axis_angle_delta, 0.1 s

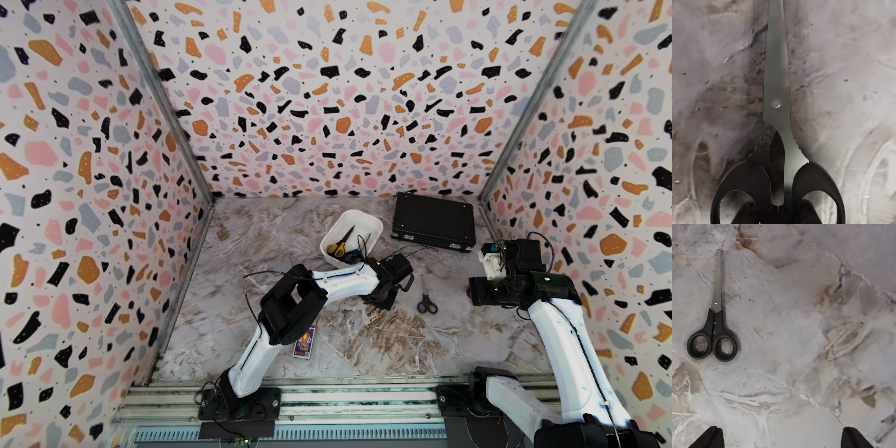R 217 -326 186, 42 -1 -91, -1 -100 0, 60. L 275 -76 27, 22 -13 -97, -49 -87 1, 18. Camera -134 66 880, 65 -1 -76, -1 -100 0

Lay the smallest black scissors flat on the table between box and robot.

right position: 0.0 0.0 0.0; gripper: 6.0
left position: -0.4 0.8 -1.0; rotation: 0.82 0.49 0.29 1.7; gripper: 0.0
